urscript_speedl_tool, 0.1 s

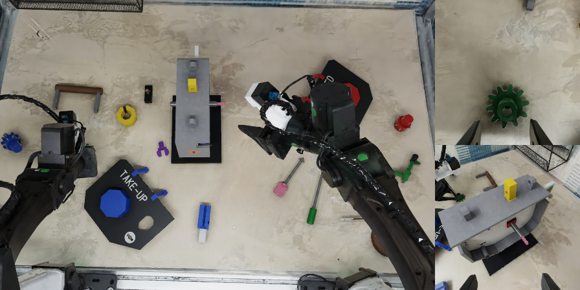R 75 748 294, -72 52 47, 53 -3 85, 57. L -316 965 278, -6 88 47, 100 2 9, 40. Camera 1002, 1 95 30, 100 -1 0

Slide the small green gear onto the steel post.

speedl(in_tool([0.000, 0.000, 0.000, 0.00, 0.00, 0.00]), a=5) # right
rq_move(98) # right
speedl(in_tool([-0.002, 0.001, 0.023, 0.00, 0.00, 0.00]), a=5) # left
rq_move(146) # left
